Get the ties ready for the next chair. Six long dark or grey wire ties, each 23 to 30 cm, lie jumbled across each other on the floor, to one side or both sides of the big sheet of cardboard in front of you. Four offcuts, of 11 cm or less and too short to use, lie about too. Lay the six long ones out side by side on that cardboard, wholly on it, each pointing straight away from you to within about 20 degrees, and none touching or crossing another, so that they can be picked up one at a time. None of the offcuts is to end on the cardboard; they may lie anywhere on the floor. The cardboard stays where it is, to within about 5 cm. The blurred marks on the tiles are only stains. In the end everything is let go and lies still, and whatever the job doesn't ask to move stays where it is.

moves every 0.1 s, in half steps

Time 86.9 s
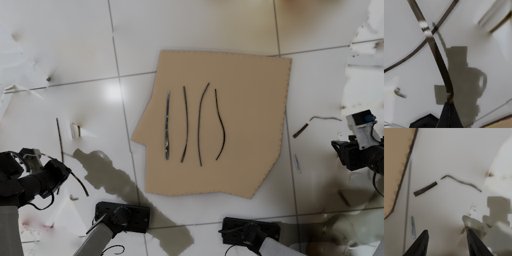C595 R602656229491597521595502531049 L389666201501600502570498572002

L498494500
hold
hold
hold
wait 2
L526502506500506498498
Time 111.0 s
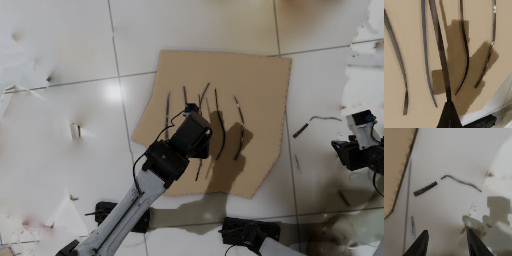C595 R602656229491597521595502531049 L501666225537593501593463499002

L588520524498496494499
L586522524500496494499
L588522524500496494499
L588524522498496494499
L586524524498496494499
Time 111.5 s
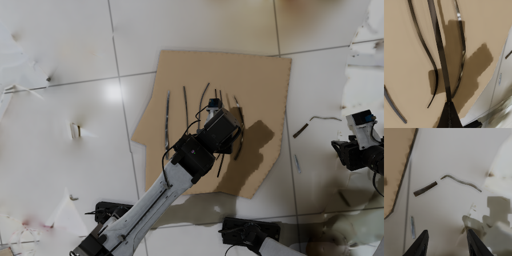C595 R602656229491597521595502531049 L519665229542591502591458500002

L586526522498496494499
L585528518498496494499
L583530518498496496499
L583536516
L579544517496498500499
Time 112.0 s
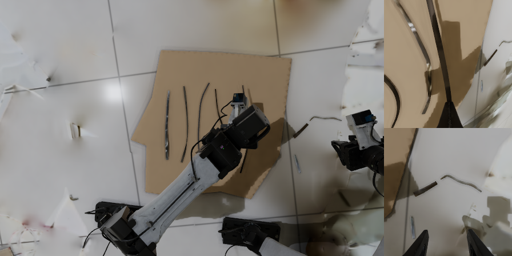C595 R602656229491597521595502531049 L537665233548588503588452500002

L571548515
L547548509496498504499
L526560504496498506499
L512566503496498506499
L511570507498498506499
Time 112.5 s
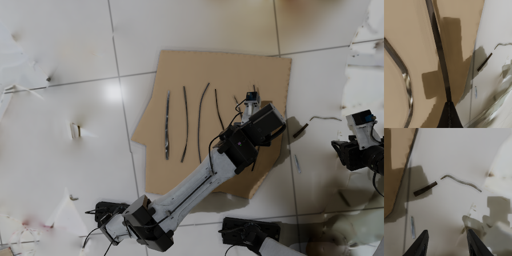C595 R602656229491597521595502531049 L545669233548588501588452501002

L513570511
L515564511
L515558511
L515554511
L515554511
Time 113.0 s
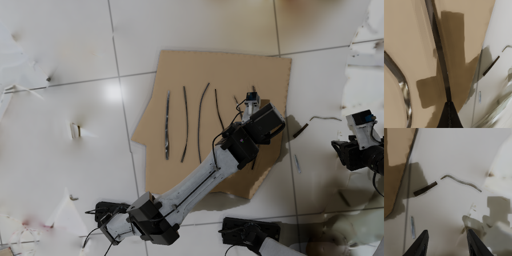C595 R602656229491597521595502531049 L546674233547588501588453502002

L515556511
L513552511
L511546511
L509538511
L509536511
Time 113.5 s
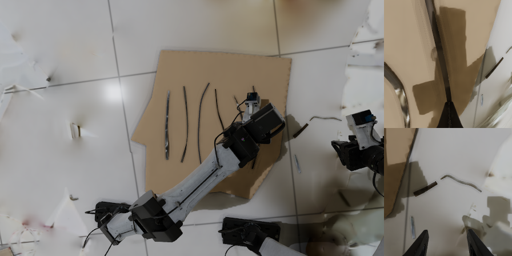C595 R602656229491597521595502531049 L547676233547588500588453502002

L509536511
L507536512
L505532508
L502520504
L500506504
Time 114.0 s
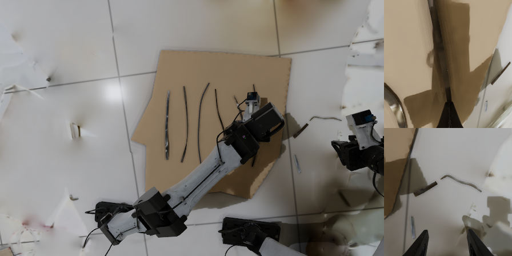C595 R602656229491597521595502531049 L548681234547589501588453502002

hold
hold
hold
hold
hold
L498498500498500500521
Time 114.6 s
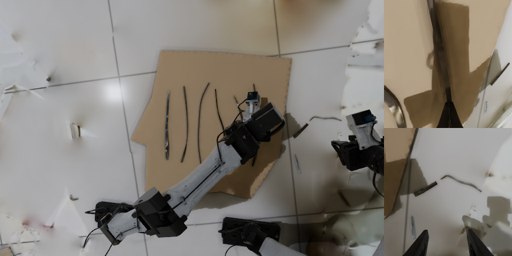C595 R602656229491597521595502531049 L548681234547588502588453501004

L498496500498500500521
L494470498500500500515
L488444499
L466430498500498504500
L448416498504498506500
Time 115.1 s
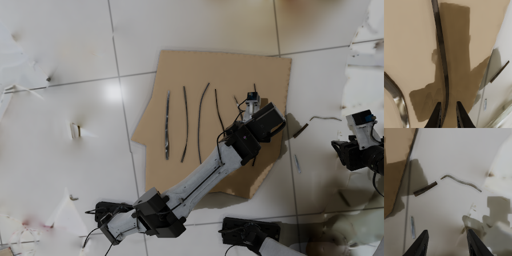C595 R602656229491597521595502531049 L547678233545589500589455502021

L427420493507500510505
L410428498511500509505
L402444501511500511505
L398462501511500513500
L402468501511500513500
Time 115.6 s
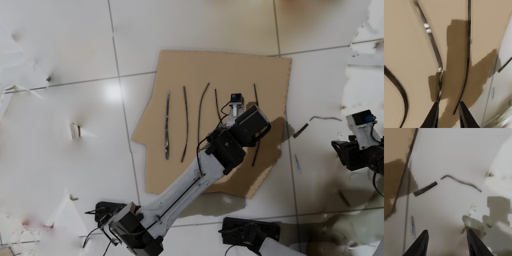C595 R602656229491597521595502531049 L531670232538593504593462503027

L404468497513502513500
L408464498513502511506
L408460500515502509506
L406462503515502509505
L404466501515502511500
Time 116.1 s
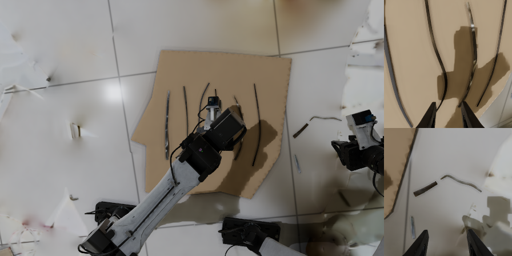C595 R602656229491597521595502531049 L513668231530595508595470502034

L406466501513502511500
L406468499513504511500
L404470497513504513506
L401474493511502515506
L401474493511502515505
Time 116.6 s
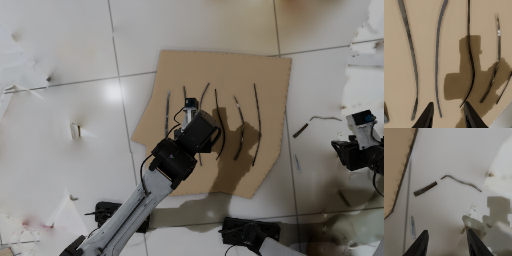C595 R602656229491597521595502531049 L497664232523596514597477501041

L401476491511502515500
L397476489509504515500
L397478489509504515500
L399478489509504515506
L399480487509504517506
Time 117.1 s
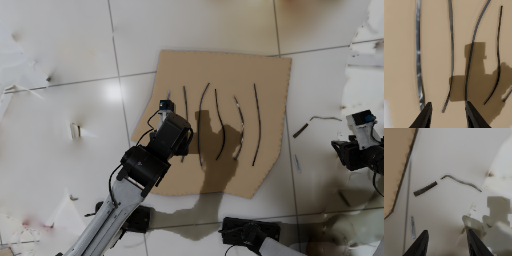C595 R602656229491597521595502531049 L479661231515597519599484502046

L401480485509504517505
L401480485509504517500
L405482485507504518500
L415484486507504516500
L429488485505504514500
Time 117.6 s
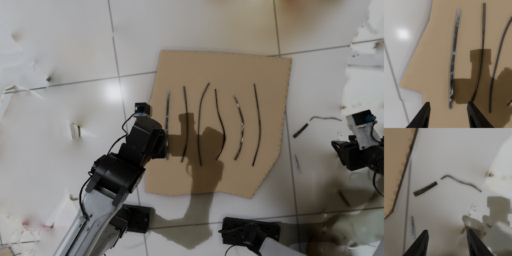C595 R602656229491597521595502531049 L463658231508597524600492502049

L451492485503506510500
L457492485503504510500
L461494487503504508500
L459492485503502508500
L461492487503502508500
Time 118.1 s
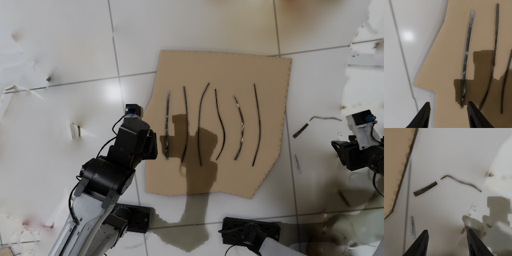C595 R602656229491597521595502531049 L457658231504597525600495501049

L465492486503502508500
L467492484500504506500
L467494484500502506500
L469492484502502506500
L475494484500502506500
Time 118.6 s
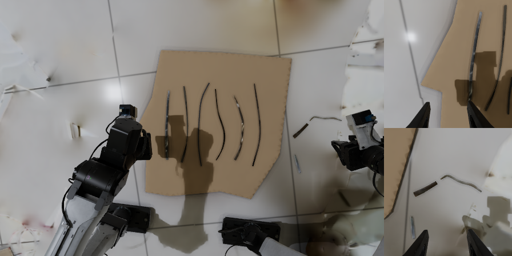C595 R602656229491597521595502531049 L453657230503596526600497501049

L481494485
L485496487
L485496489
L487496489
L487496489
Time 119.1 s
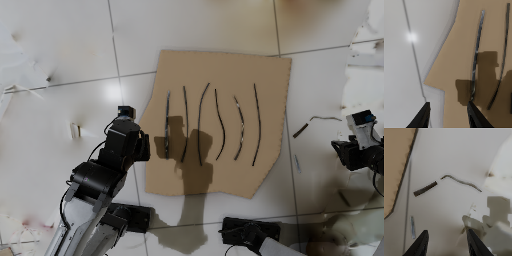C595 R602656229491597521595502531049 L452657230501596526600498501049

L491498491
L496498494
hold
hold
hold
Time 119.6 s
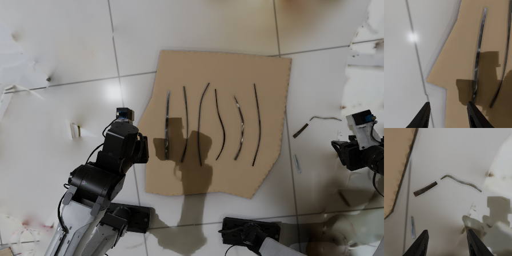C595 R602656229491597521595502531049 L451656229501597526600499500049

hold
hold
hold
hold
hold
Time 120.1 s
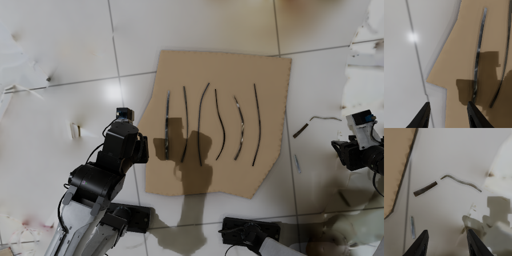C595 R602656229491597521595502531049 L451656229501597526600499500049

hold
hold
hold
hold
hold
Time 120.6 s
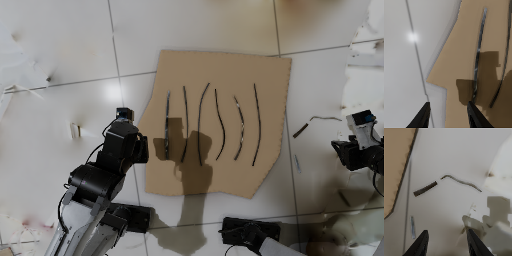C595 R602656229491597521595502531049 L451656229501597526600499500049

done
